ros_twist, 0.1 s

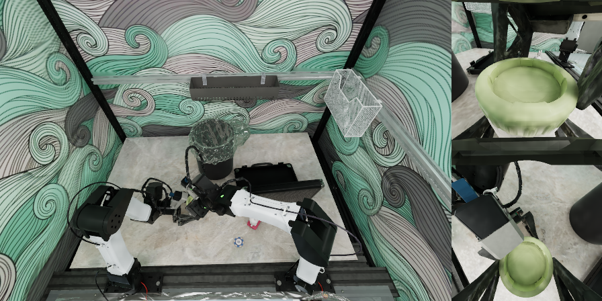R 255 86 135, 38 50 -78, 81 -59 1, 77. L 257 98 68, 2 -99 -16, -100 -3 6, 79. Camera -114 -41 868, 65 1 -76, -1 -100 -2

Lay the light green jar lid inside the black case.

right_twist: {linear: {x: 0.002, y: 0.000, z: 0.005}, angular: {x: 0.02, y: 0.04, z: 0.69}}
right_gripper: {position: 0.037}
left_twist: {linear: {x: -0.004, y: 0.001, z: -0.001}, angular: {x: 0.01, y: -0.01, z: -0.02}}
left_gripper: {position: 0.038}
